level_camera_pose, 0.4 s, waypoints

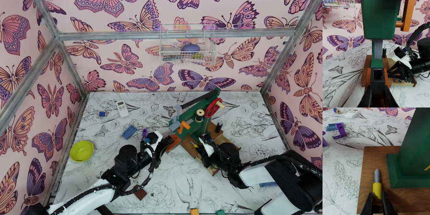R 168 817 419, -56 45 70, 78 0 62, 13. L 7 665 363, 76 13 63, 64 -1 -77, 18. Camera 880, -1 77 64, 100 2 0
R542704355444545570578500562013 L502666341576513563564499423018

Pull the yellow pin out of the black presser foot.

R541705355444545569578500563000 L502666341576513563564499423003
